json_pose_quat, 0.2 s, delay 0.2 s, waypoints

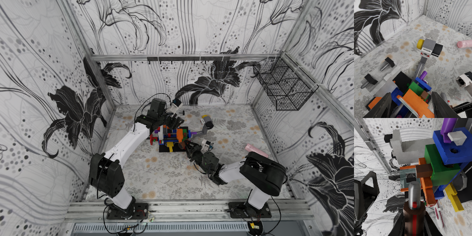R 301 5 155, 81 58 -6, -12 7 -99, 26. L 396 49 264, 50 -65 -57, -77 -63 3, 55. Camera -129 58 895, 64 0 -77, -1 -100 -1
{"right": {"position": [0.301, 0.005, 0.155], "rotation": [0.628, -0.625, 0.374, -0.274], "gripper": 0.026}, "left": {"position": [0.396, 0.049, 0.264], "rotation": [0.211, 0.804, -0.373, 0.412], "gripper": 0.055}}

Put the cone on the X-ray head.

{"right": {"position": [0.350, -0.016, 0.175], "rotation": [0.591, -0.586, 0.417, -0.366], "gripper": 0.000}, "left": {"position": [0.403, 0.047, 0.273], "rotation": [0.209, 0.792, -0.382, 0.427], "gripper": 0.056}}
